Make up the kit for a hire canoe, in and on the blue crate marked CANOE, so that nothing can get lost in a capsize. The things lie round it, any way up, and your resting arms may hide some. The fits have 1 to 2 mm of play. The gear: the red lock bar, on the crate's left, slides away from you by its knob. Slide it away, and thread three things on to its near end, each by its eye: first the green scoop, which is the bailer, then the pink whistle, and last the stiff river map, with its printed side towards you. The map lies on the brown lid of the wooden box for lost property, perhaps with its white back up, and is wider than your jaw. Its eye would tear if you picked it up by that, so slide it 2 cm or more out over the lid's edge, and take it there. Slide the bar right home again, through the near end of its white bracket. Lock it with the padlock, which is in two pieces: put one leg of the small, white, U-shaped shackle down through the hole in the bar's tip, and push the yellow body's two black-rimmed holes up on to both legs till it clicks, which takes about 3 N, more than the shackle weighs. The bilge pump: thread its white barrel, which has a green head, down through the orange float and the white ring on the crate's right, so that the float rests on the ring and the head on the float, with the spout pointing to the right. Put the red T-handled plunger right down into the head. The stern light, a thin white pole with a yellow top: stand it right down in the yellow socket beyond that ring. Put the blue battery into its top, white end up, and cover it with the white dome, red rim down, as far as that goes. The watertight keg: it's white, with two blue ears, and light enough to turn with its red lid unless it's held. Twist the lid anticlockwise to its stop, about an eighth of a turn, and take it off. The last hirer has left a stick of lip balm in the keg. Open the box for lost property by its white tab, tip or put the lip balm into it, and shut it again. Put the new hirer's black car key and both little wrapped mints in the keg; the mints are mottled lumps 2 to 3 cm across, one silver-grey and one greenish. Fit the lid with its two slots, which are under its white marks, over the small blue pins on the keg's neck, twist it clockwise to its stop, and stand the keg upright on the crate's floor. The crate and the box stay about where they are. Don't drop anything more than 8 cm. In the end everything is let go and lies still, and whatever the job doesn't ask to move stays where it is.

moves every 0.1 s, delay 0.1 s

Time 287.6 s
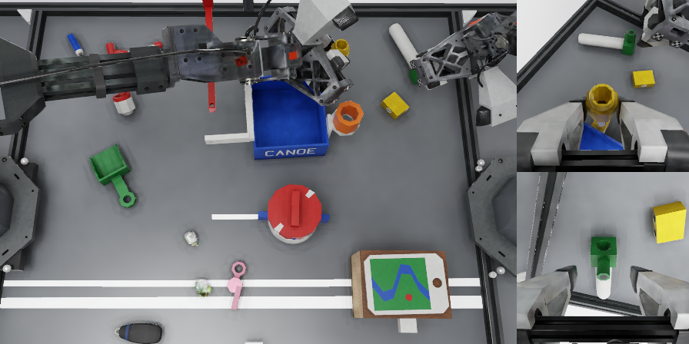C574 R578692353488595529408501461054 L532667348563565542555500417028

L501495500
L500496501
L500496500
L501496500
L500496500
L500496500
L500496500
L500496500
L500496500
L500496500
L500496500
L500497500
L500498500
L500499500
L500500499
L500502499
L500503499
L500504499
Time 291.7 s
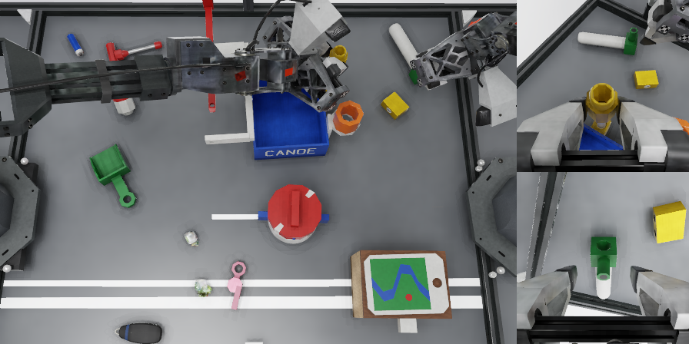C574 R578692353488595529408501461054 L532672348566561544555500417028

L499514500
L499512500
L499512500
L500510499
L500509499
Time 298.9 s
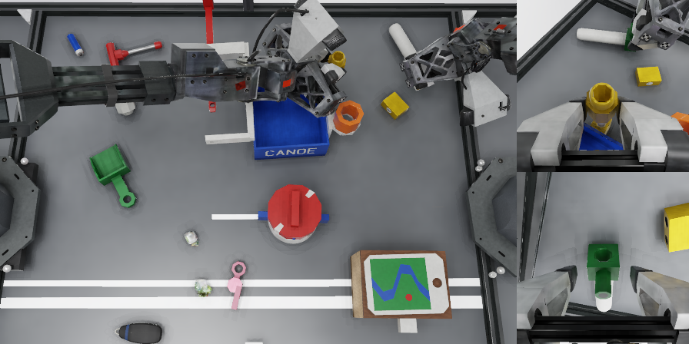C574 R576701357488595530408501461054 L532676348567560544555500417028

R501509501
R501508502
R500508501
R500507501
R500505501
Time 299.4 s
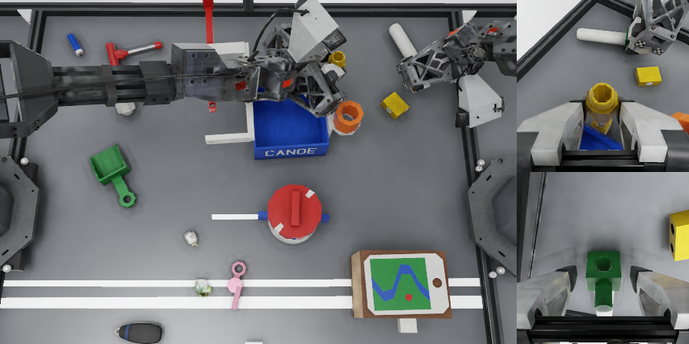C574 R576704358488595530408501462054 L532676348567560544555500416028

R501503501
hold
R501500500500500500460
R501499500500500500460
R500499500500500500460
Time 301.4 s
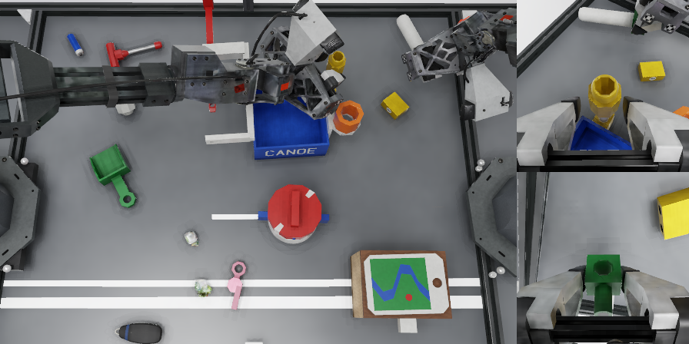C574 R576695357487595528405496469032 L531679348565562544555501417042

R476458482487528519490 L486467489502500498500
R470458478485529522490 L483455487504501498500
R465462474482529524490 L474446491508503502500
R463466472480529525490 L468443494512504507500
R462469472478528525490 L459441498515505512500
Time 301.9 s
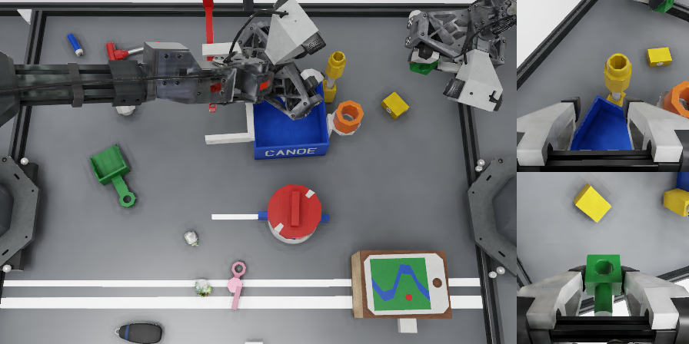C574 R566680349469594516407467517032 L521671347561564547555510417042

R461470472477527525490 L453442499515506516500
R460469473475526526490 L448446497514507518500
R460467474474526526490 L445450495512508519500
R463465474471524525490 L444458494510509520500
R465463473470523524490 L443465494509510521500
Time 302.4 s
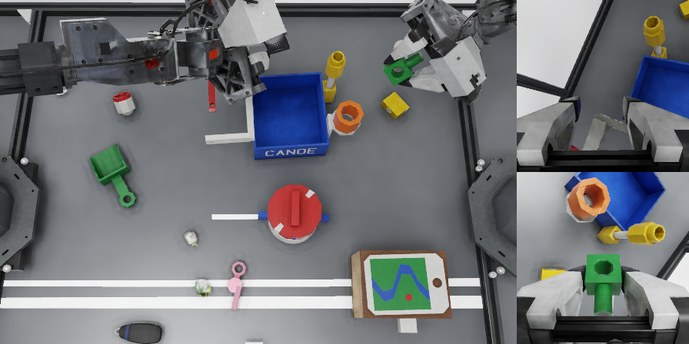C574 R550667338440580503441453566032 L498652347546569556535543417042

R468460475468521524490 L443482503508511523500
R470458476467520524490 L443497511507512524500
R473457479467518524490 L444511520506512525500
R476458481468516523490 L446520523506512526500
R482472485474511518490 L446525522504513527500
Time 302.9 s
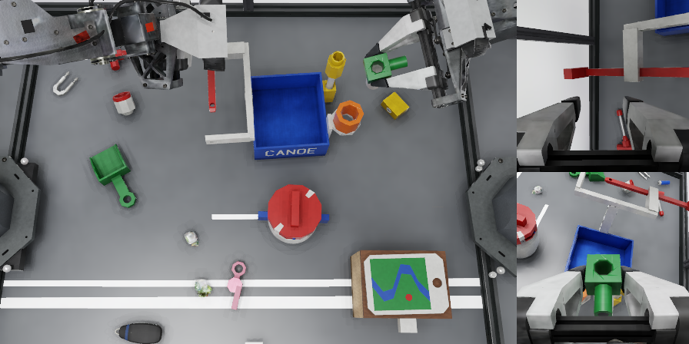C574 R538649330415553495482479596032 L473652350526578557496560420042

R487484489480508514490 L444526520503514527500
R492499492487504509490 L443525516501515527500
R495509494492502505490 L442526513499516527500
R497510496496501502490 L441525509496516527500
R497508497497500501490 L440525506495516526500
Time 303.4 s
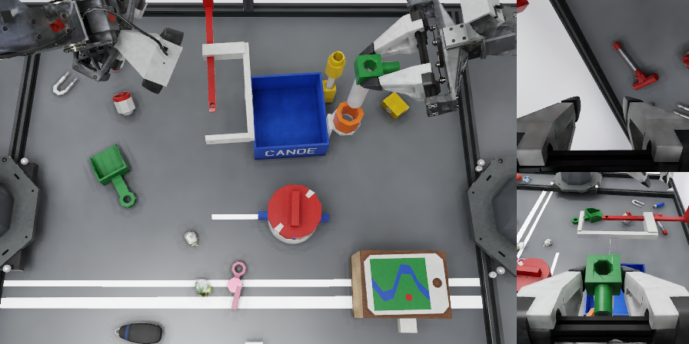C574 R534646328408538495493498600032 L447666358502584554450548428042

R497504496 L441526503493516525500
R498502496 L443526501492516525500
R498501496 L453530505491515521500
R498500496 L463534510491513518500
R498500496 L476538515492510514500
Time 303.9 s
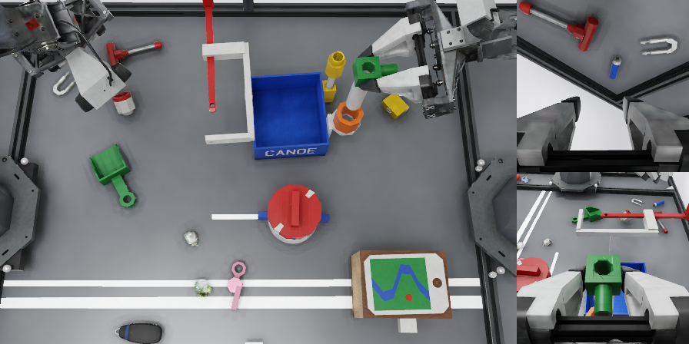C574 R534647328407537495494498600032 L422679360482587546420514441042

R498500496 L485540517494508510500
R498500496 L492533514496505506500
R498500496 L494526511498503503500
R498501497 L497516507
R499501497 L499510504
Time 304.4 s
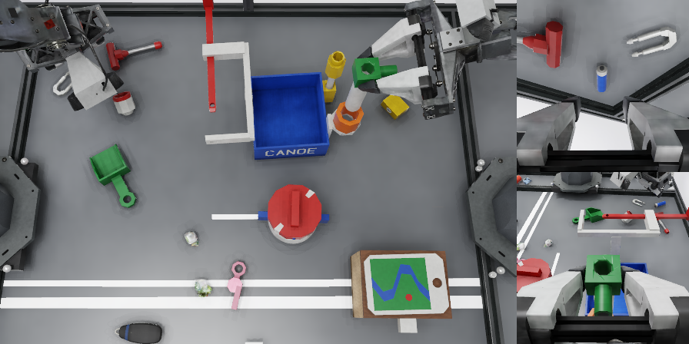C574 R534647327407537494493499600032 L416692366476588542414501448042

L500506501
L501504500
L501503499
L501502499
L501502499
L501502499
L501502499
L501502499
L501502499
hold
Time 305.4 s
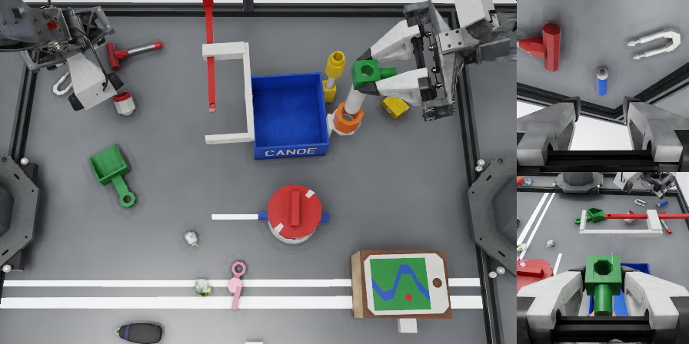C574 R533647327407537493493500600032 L415694366476588542414501449042

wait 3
R500500501
R500501501
R500504500
R501506500500500499490
R501507500
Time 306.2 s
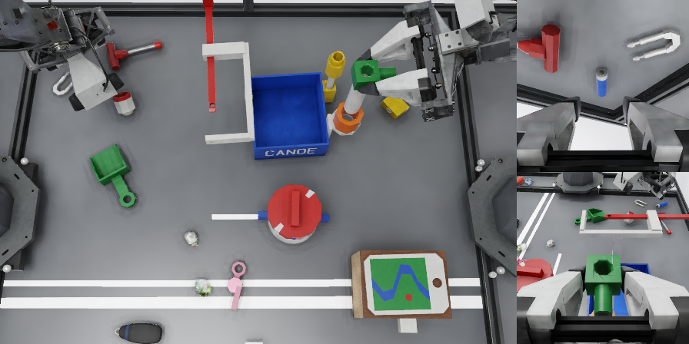C574 R533648327407537493493499600032 L415694366476588541414500448042

R500507500
R500507501
R500506500
R500506500
R500506500
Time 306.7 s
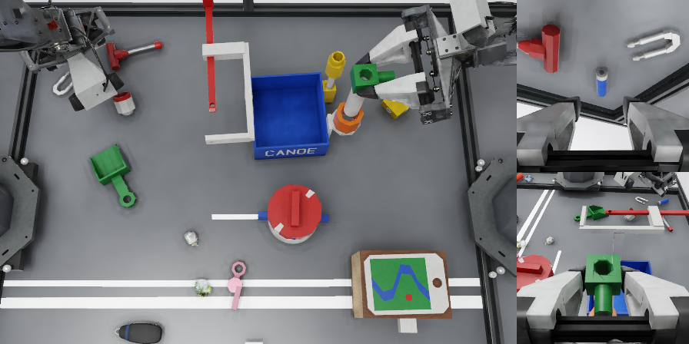C574 R534650326407537493492499600032 L415694366476588541414500448042

R500506500
R500506501
R500508500
R500509501
R501508500
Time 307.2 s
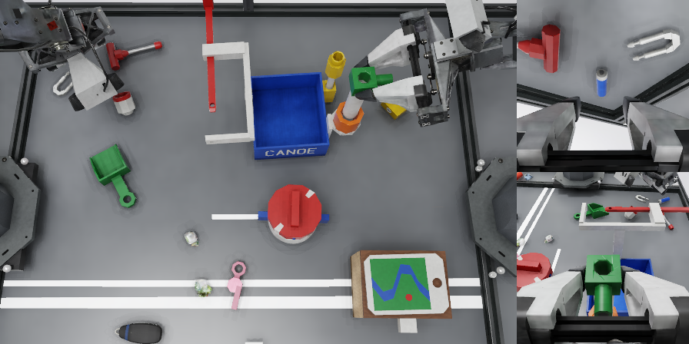C574 R533652326407537493492499600032 L415694366476588541414500448042

R501508500
R501509501
R500509501
R501509501
R501509501
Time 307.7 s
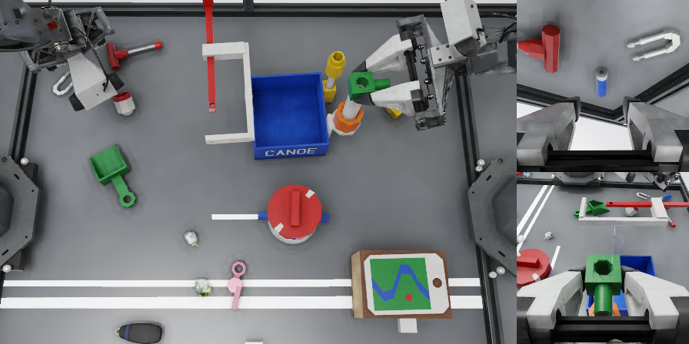C574 R533655326407537493492499600032 L415694366476588541414500448042

R501509501
R501509501
R501509502
R501509502
R501509501
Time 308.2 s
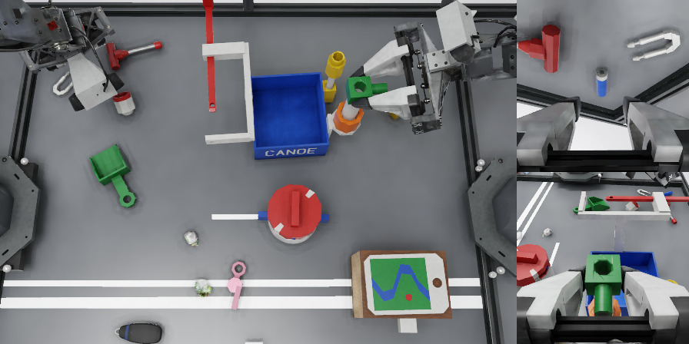C574 R533659326407537493492499600032 L415694366476588541414500448042

R501509501
R501509501
R501509501
R502509501
R502509501
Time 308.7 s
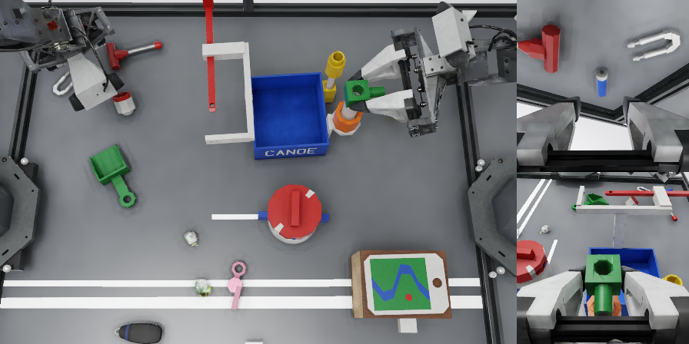C574 R533662326407537493492499600032 L415694366476588541414500448042

R501509500
R501509500
R502508500
R502509500
R502509500
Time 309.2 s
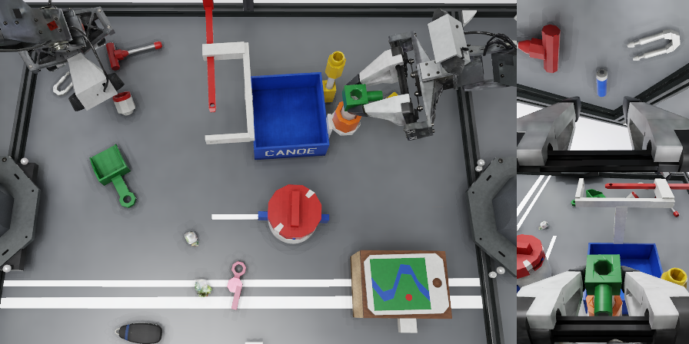C574 R533665327407537493492499600032 L415694366476588541414500448042

R501508500
R501508500
R502509500
R502509500
R502508500
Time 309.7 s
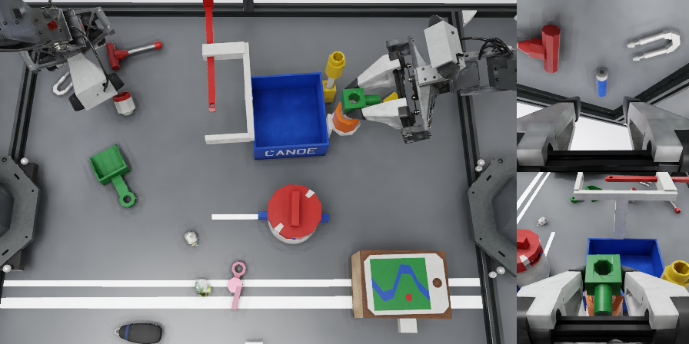C574 R533669327407537494492499600032 L415694366476588541414500448042

R502509500
R502508500
R501508500
R501509500
R502508500
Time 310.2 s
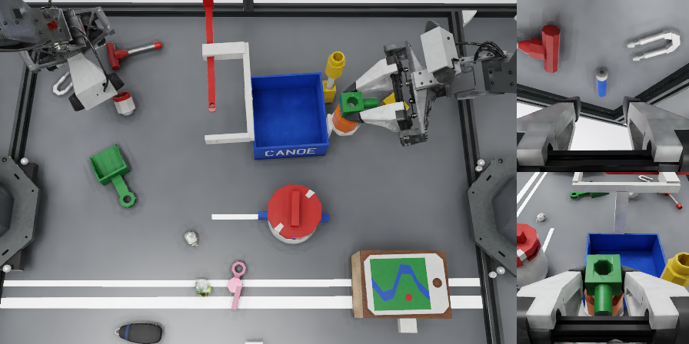C574 R533672327407537493492499600032 L415694366476588541414500448042

R502508500
R502508499
R502508500
R502506500
R502505500
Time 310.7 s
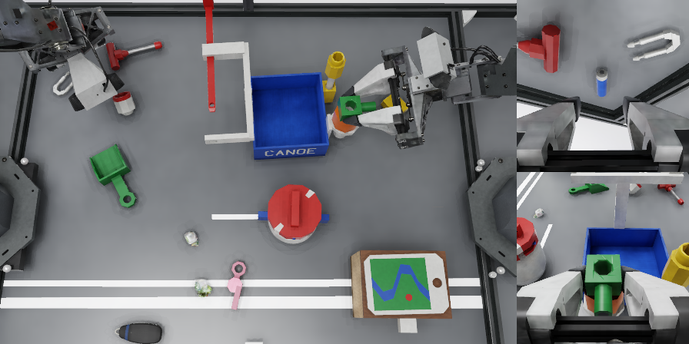C574 R533675327407537493493499600032 L415694366476588541414500448042

R501504499
R500500500
R500500500500500500490
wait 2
L500502501
L499503502
L499505503501499501500
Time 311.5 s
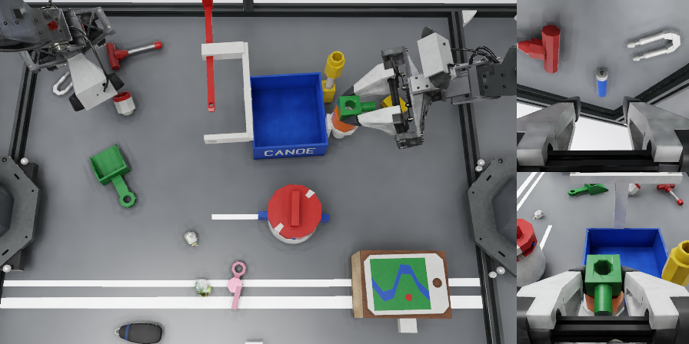C574 R533675327407536494493500600032 L415694366476588541414500449042

L498507503
L498507503
L497507504
L497508504501500500500
L496507504
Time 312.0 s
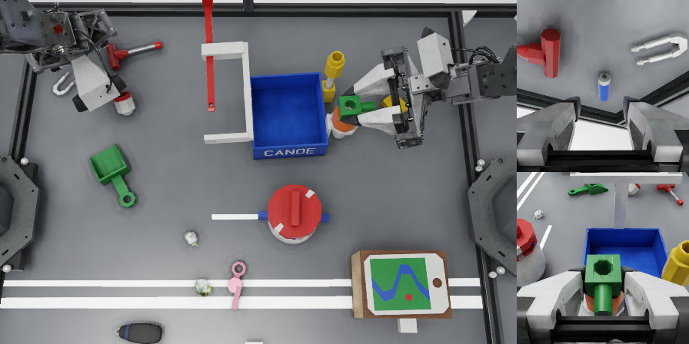C574 R533675327407536494493499600032 L415697368475587543414501449042

L494508503
L494509503500499501500
L493509502
L494509502
L493509502
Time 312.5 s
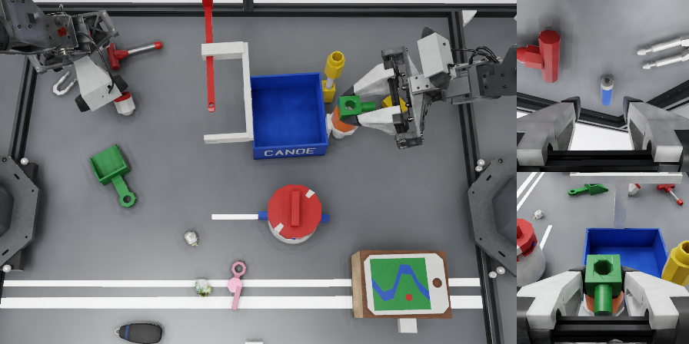C574 R533675327407536494493499600032 L415700369475586544414501449042

L493509502
L493509502
L493509502
L494508502
L494509502
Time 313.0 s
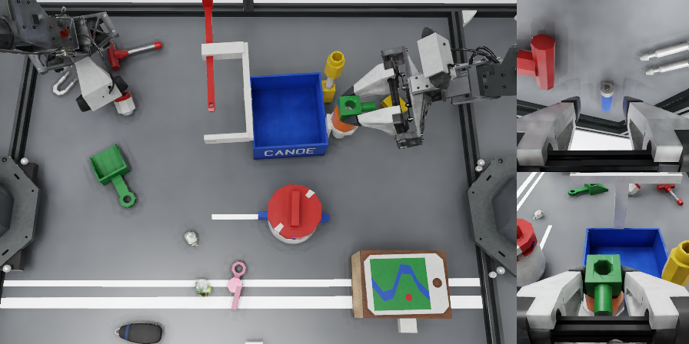C574 R533675327407536494493499600032 L414703371475586544414501449042

L494508503
L494507502
L495506502
L496505502
L496504501
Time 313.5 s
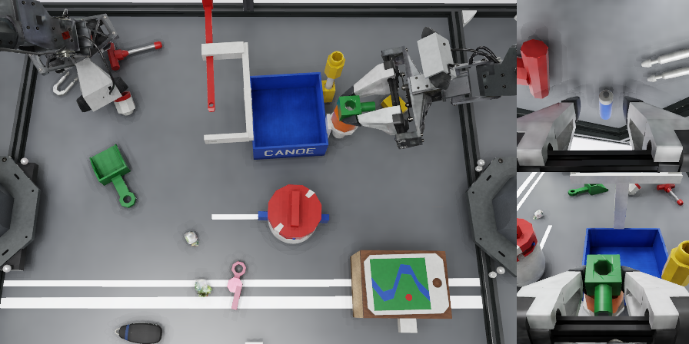C574 R533675327407536494493499600032 L413706372475586543414501449042

L497502501
L496501501501499501460
L496500501501499501460
L497500500500499500473
L497501499499499500487
